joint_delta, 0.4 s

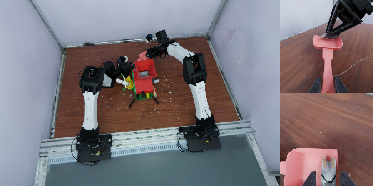R joints 18 137 113 -30 -19 -5, 553 -69 65, 43 48 -76, 54 -82 -21, 32. L joints -15 139 66 62 45 6, 489 57 41, 50 -86 -13, -86 -51 2, 18. Camera -199 45 936, 46 -2 -89, -9 -100 -2

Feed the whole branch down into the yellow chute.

R501498492497500504499 L500500500500500500482
